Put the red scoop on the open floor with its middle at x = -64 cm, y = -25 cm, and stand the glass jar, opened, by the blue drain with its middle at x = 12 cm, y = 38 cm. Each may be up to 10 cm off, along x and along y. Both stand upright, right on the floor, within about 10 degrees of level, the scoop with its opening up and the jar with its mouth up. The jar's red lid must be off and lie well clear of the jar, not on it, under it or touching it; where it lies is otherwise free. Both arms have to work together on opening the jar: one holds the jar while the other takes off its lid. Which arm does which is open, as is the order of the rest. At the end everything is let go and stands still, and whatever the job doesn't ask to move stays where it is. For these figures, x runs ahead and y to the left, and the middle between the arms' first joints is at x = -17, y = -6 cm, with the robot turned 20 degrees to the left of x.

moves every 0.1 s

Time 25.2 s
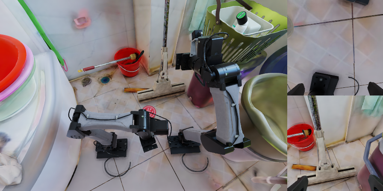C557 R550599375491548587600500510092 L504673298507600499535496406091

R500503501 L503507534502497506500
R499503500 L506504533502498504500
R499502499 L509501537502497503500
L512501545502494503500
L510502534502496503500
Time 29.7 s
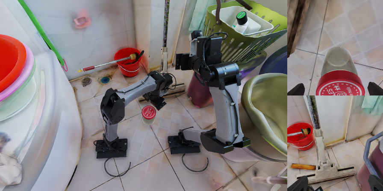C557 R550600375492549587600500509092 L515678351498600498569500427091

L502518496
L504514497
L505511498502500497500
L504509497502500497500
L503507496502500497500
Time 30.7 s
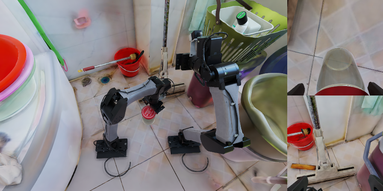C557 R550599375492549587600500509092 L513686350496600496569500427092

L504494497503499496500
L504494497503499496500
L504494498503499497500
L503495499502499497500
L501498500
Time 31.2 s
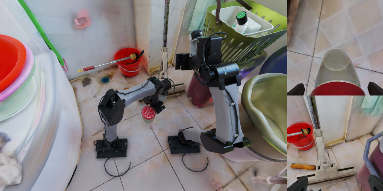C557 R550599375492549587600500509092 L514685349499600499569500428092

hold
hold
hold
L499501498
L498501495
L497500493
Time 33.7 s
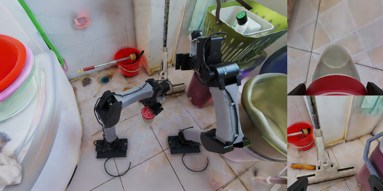C557 R550600375492549587600500509092 L511684346499600499570500428087

R498502500500499500500 L467473509500488500490
R498502500 L469476508500488500490
R493506499499497499500 L464481507499487501490
R487510498498495499500 L460487506498486501490
R482514497497494499500 L453489507498483502490
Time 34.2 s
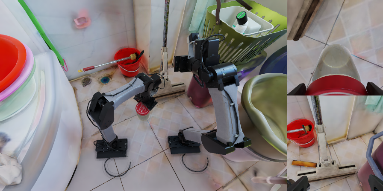C557 R548603374490552585599499513092 L500678352501600500580499440087

R487509498499496499500 L462492503498487502490
R484513497498495499500 L464492501498487502490
R479518496497494499500 L462493502498487501490
R471524495496491499500 L455493505498484501490
R479515499498494500500 L464493503497487501490
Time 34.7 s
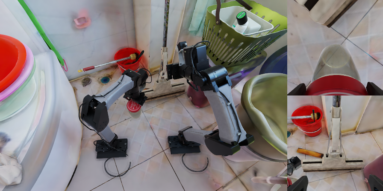C557 R539613371482559579597497525092 L485676357501600501590500457087

R479514500498495500500 L467493502497488501490
R476515500498494501500 L466494502497488501490
R469523498496492500500 L459493505498486501490
R476517499498494501500 L466493503498489500490
R475516500498494501500 L468494502498490500490
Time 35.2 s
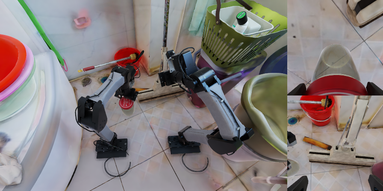C557 R530623368476566571593496535092 L472675361500600501597500474087

R472517500498494502500 L468495504497489500490
R467522498496492501500 L463495507498487500490
R473517500497494501500 L470495506498489500490
R472518501497493501500 L473495508498490500490
R467523501496492502500 L472495512498489500490
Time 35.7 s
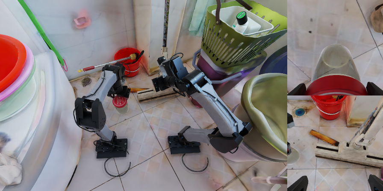C557 R522631366471570565589496545092 L460675364500600501600500490087

R461530499495490501500 L467495516498487500490
R467523500496492502500 L473496514498489500490
R464520501498491504500 L473497514498489500490
R460519501501490507500 L471497515498488500490
R454523500501488508500 L465497519498485500490
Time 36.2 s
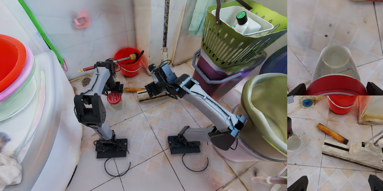C557 R512643365466573559584496554092 L449674371500600501600500507087

R450523500504487510500 L464498518498484499490
R448518502508486513500 L467498516498485499490
R448515503510486514500 L472498513497487499490
R447510504512486516500 L479497509497489499490
R445504504514485518500 L484498506497491499490
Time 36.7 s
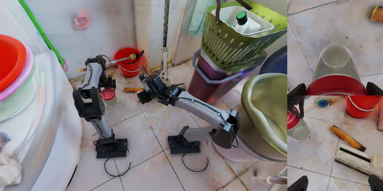C557 R498656364452567557576499565092 L437674378500600501597500523087

R446503504514485517500 L488498503497493499490
R445504504514485517500 L491498501497494499490
R444505504514485517500 L494499500497496499490
R444506503513485517500 L496499500498497499490
R444505502513486518500 L496499500498497499490
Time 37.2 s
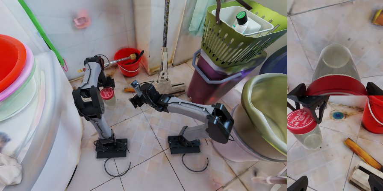C557 R482666365437553556566499575092 L436674378500600501597500526087

R444504503514487520500 L496499500498497499490
R445504502514488521500 L496499500498497499490
R457496501512490518500 L497499500498497499490
R458492501512491518500
R456492501512491520500
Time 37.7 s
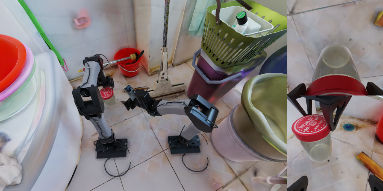C557 R468673367425537555560500580092 L434674379500600499596500529087

R452502500512490519500
R461504498510491516500
R466498497510491516500
R468490497510492517500
R469492497509492515500
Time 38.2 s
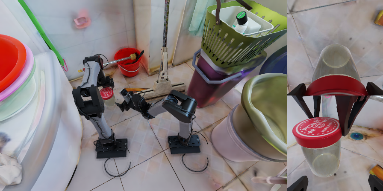C557 R457682368419524553555501583092 L434674378500600499596500529087

R471492496509493513500
R473486497508493513500
R475483497508494512500
R480484497507494510500
R482488497506494508500
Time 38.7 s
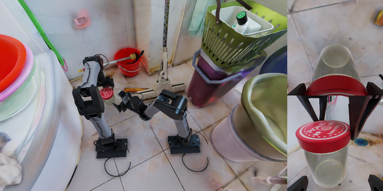C557 R452682368416515552553501585092 L435674378500600499596500529087

R482492496505494507500
R481495496505494507500
R481497496505494507500
R482496495505494506500
R485493495504495506500
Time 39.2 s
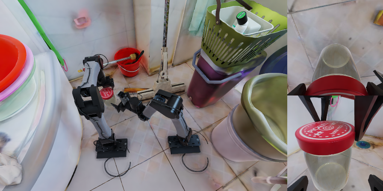C557 R449684369415511551552501585092 L435674378501600499596500529087

R487491495504495505500
R488492495504495505500
R488493495503495504500
R489494495503495504500
R491496495502496503500
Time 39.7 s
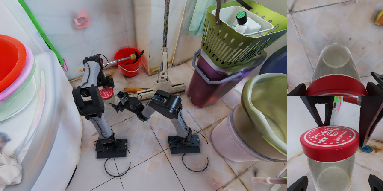C557 R447682368413507550550501587092 L435674378501600499596500529087

R495497496502497502500
R497499498
hold
hold
hold
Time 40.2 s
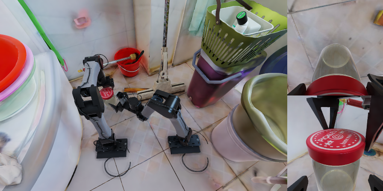C557 R446681367412505547547500588092 L435674378501600499596500529087

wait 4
R497502502
R493502503
R487503505
R483505506
R487507504
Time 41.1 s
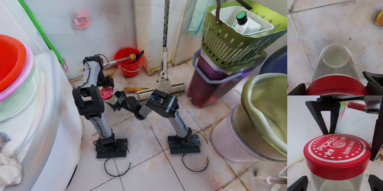C557 R441680369412502547547500588092 L435674378501600499596500529087

R489510504498501497500
R491511504497501496500
R492511505497501495500
R493512505497502495500
R493513504497501495500
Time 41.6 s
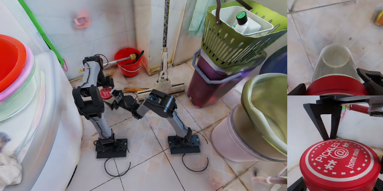C557 R437679371412501547547500588092 L435674378501600499596500529087

R493514505497501495500
R494514504497501495500
R495513504497501495500
R494513504497501495500
R496513503497501495500
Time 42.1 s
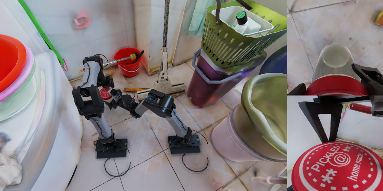C557 R434679372412501547547500588092 L435674378501600499596500529087

R498513502497501495500
R500513500497501495500
R501513500497501495500
R501511500498501496480
R501508500498501498480
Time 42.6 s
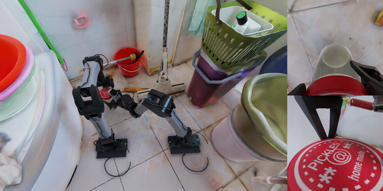C557 R434681373412504547547500588090 L435674378501600498596500529087

R500506500499501498483
R500506500499501498483
R500506499499500498483
R500506499
R500506499
R500506499
R500506499
R500506499
R500505499
R500505499
R500505499
R500505499
R500505499
R500505499
R500504499
R500503499
R500503499
R500503499
R500503499
R500503499 L498500499500492500490
R500503500 L496499498500484500490
R501503500 L495500498500477500490
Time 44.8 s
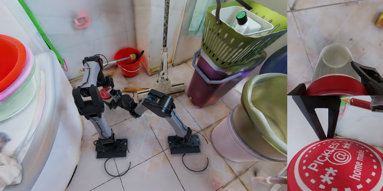C557 R434681373412504548548500588090 L434674378500600498594500535087

R501503500 L495500497500472500490
R501503500 L495500496500470500490
R501503500 L495500495500469500490
R500503499 L495500494500468500490
R500503499 L495500493500468501490
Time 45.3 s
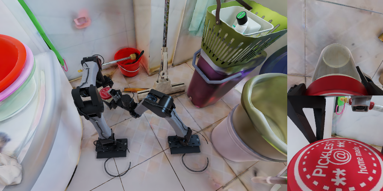C557 R434682373413504548548500588090 L432674378501600498578501563087

R500502499 L495499493501467501490
L495498492501467501490
L496497492501467501490
L496496492502467501490
R500498499 L497495491502467502490
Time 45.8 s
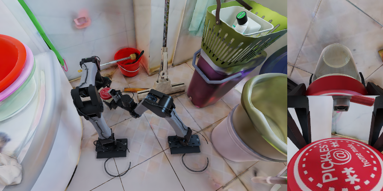C557 R434683373413506548549502587090 L431675376502600496552503586087

R500498499 L497494491503466502490
R500498499 L498494491503466502490
R500498499 L498494491503466502490
R500498499 L499494491502466502490
L499494490502466502490
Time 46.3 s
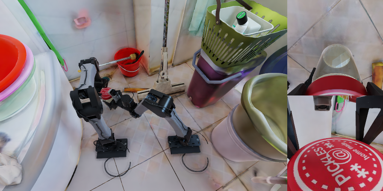C557 R434683373413506548549501587090 L430675374501600496519504598087

L500494490502466501490
R500498498 L500494490503465501490
R500493498 L502496490502467501490
R497467502503500511490 L502502488500468500490
R497464505503501512490 L503505487497477499490
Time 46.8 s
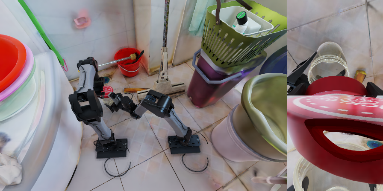C557 R435692371413516547547497588090 L429672373500600502481498598087

R497465505503501512490 L503503488497485499490
R498465505503501512490 L502497489497492500490
R498466505503502511490 L502492489497495500490
R498466505503502511490 L499486491497497500490
R498467505504502511490 L496481492496498500490
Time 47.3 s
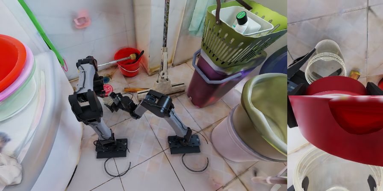C557 R435690371412514546547499588090 L429669374499600504473496596087

R498470505504502509490 L497487489495499499490
R499476505503502507490 L499498485492499499490
R499481505502501505490 L501508484490499498490
R499485504502501504490 L501509486491499498490
R500491503 L500509488492499499490
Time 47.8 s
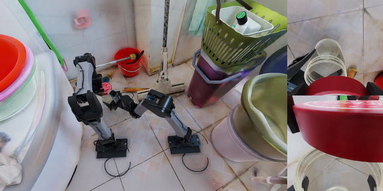C557 R434684372412506547547500588090 L429665374499600505472495596087

R500498501 L500509490493499499490
R501502501 L499508491494500499490
R501503500 L499506493495500499490
R501503500 L500505494497500500490
R500503500 L501504496
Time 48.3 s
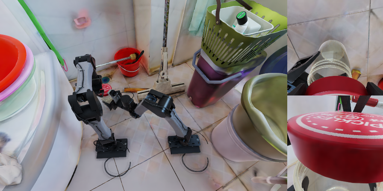C557 R434683372412505547547500588090 L428667372501600500471500596087

R500503500 L501503497
R500503500
R500503500
R500503500
R500503500
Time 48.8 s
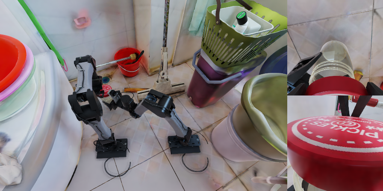C557 R434683372412505547547500588090 L429667371501600498471502596087

R500503500
R500503500 L499498501
R501503500 L499498501
R501503500 L499498501
R501503500 L500498501
R500503500 L499498501
R500503500 L499498501
R500503500 L499498501
R500503500 L499498501
R500502500 L499498501
R501503500 L498498497501503500490
R501503500 L496498493501505500490
R500503500 L493500482500512500490
R500502500 L490501474500517500490
R500502501 L493503466500522500490
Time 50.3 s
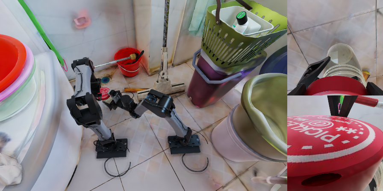C557 R434683372412505547547500588090 L427667364501600498482502598087

R499503503 L496503464501526500490
R494504512500501499490 L502504462501528500490
R489506520500502499490 L504505463501529500490
R483510532499503499490 L505509466500528500490
R481521540498504497490 L505513470500526500490
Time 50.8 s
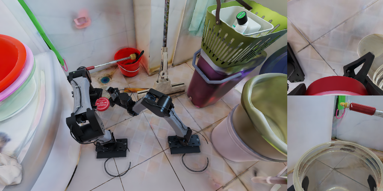C557 R429678377413501549549500587090 L429668347501600499513501599087

R486527534497504495490 L503513480500520500490
R486533533497503494490 L501523489500518500490
R484535533496503493490 L499533495501517501490
R485532530496502494490 L498534498501514501490
R489532527496502494490 L497536503502512501490
